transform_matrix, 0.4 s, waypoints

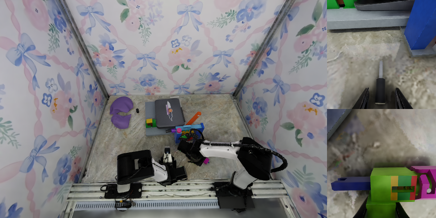R 172 -122 21, 18 -18 -97, -65 -76 2, 30. L 194 58 21, 86 0 -50, 0 -100 1, 37. Camera -116 85 900, 62 -1 -78, -1 -100 0
right matrix: 0.739 -0.650 0.177 0.172 -0.625 -0.759 -0.181 -0.122 0.253 0.023 -0.967 0.021; gripper: 0.030
left matrix: 0.504 0.000 0.864 0.194 0.006 -1.000 -0.004 0.058 0.864 0.007 -0.504 0.021; gripper: 0.037

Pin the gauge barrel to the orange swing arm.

right matrix: 0.739 -0.650 0.177 0.172 -0.625 -0.759 -0.182 -0.122 0.253 0.024 -0.967 0.021; gripper: 0.017
left matrix: 0.510 -0.004 0.860 0.194 -0.008 -1.000 -0.001 0.060 0.860 -0.006 -0.510 0.018
